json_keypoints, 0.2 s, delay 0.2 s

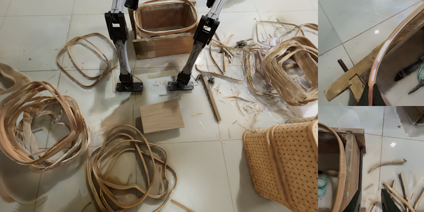R 470 -384 293, 65 5 -75, 13 -99 4, 31. L 549 122 222, 56 -36 -75, -53 -85 1, 8. Camera -414 5 898, 28 -3 -96, -4 -100 2
{"right": {"points": [391.2, -390.7, 384.0, 466.4, -359.4, 292.3, 472.9, -409.6, 294.5]}, "left": {"points": [481.8, 164.4, 311.4, 541.7, 109.9, 221.7, 556.5, 133.4, 221.6]}}

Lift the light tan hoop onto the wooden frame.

{"right": {"points": [391.0, -390.5, 384.2, 466.2, -359.5, 292.5, 472.7, -409.2, 294.8]}, "left": {"points": [479.7, 162.2, 303.8, 542.0, 108.5, 215.9, 553.1, 125.1, 215.8]}}
